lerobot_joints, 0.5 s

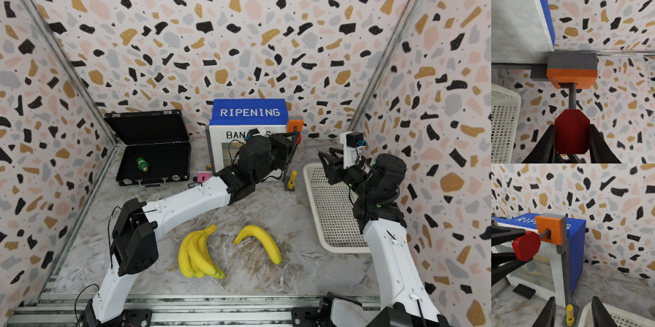R joints -16 67 51 3 -38 -7, 381 -310 310, 91 38 -16, 38 -92 -1, 37. L joints -53 128 115 11 -9 -92, 419 -216 333, 71 -70 -1, 4 2 100, 33. Camera -60 -57 795, 64 -2 -77, -1 -100 1
{"right_j1.pos": -15.9, "right_j2.pos": 67.2, "right_j3.pos": 51.3, "right_j4.pos": 3.4, "right_j5.pos": -38.3, "right_j6.pos": -6.8, "right_grip.pos": 39, "left_j1.pos": -53.2, "left_j2.pos": 127.7, "left_j3.pos": 115.4, "left_j4.pos": 11.2, "left_j5.pos": -8.6, "left_j6.pos": -92.2, "left_grip.pos": 35}

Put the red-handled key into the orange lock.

{"right_j1.pos": -15.9, "right_j2.pos": 67.2, "right_j3.pos": 51.3, "right_j4.pos": 3.4, "right_j5.pos": -38.3, "right_j6.pos": -6.8, "right_grip.pos": 38, "left_j1.pos": -51.9, "left_j2.pos": 129.9, "left_j3.pos": 119.4, "left_j4.pos": 8.8, "left_j5.pos": -6.7, "left_j6.pos": -92.0, "left_grip.pos": 0}
